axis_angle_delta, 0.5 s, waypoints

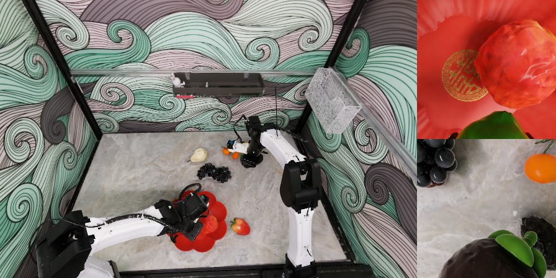R 454 -211 115, 19 6 -98, 90 -41 15, 58. L 179 36 77, 25 -26 -93, -64 -77 4, 45. Camera -124 9 886, 68 -4 -73, -4 -100 2

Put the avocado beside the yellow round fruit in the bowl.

right position: 0.0 0.0 0.0; rotation: -0.41 -0.06 -0.91 0.1; gripper: 1.7
left position: -1.2 0.7 -5.5; rotation: 0.72 0.05 0.70 5.2; gripper: 0.0
